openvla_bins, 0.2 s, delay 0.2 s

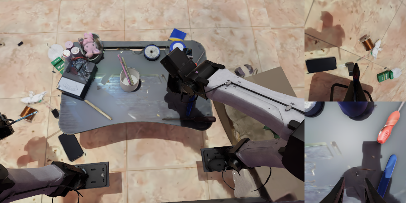R 97 -64 681, -5 -6 100, 99 14 6, 31. L -539 90 669, -31 16 94, -49 -87 -1, 5. Camera 966, 3 -26 -97

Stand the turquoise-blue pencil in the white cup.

134 129 128 121 129 133 86 146 118 119 127 125 146 0
